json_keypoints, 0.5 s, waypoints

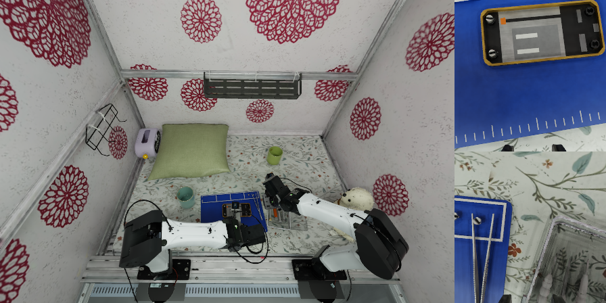R 274 -140 70, 50 8 -87, 19 -98 2, 27. L 134 32 78, 50 -4 -86, -6 -100 1, 28. Camera -132 71 868, 66 -1 -75, 0 -100 2
{"right": {"points": [214.3, -149.0, 173.3, 269.3, -116.4, 69.1, 278.1, -162.7, 69.9]}, "left": {"points": [73.6, 36.4, 181.2, 132.6, 7.7, 77.9, 135.6, 55.5, 77.5]}}

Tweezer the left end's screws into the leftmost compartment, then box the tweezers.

{"right": {"points": [230.5, -212.5, 242.6, 291.5, -182.6, 140.8, 298.2, -230.3, 142.2]}, "left": {"points": [123.0, -11.7, 182.6, 184.9, -39.9, 80.2, 183.5, 13.0, 78.5]}}
